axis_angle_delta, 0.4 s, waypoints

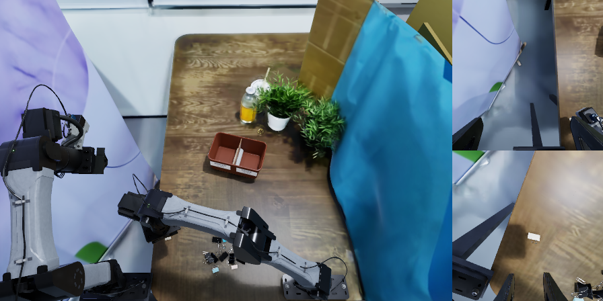R 144 168 87, 2 8 -100, 43 -90 -7, 31. L 274 352 312, 46 0 -89, 0 -100 0, 92. Camera -111 -20 965, 55 -1 -84, 0 -100 1

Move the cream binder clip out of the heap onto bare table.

right position: 0.7 0.5 -3.3; rotation: -0.07 0.08 -0.99 11.8; gripper: 3.2
left position: 0.0 0.0 0.0
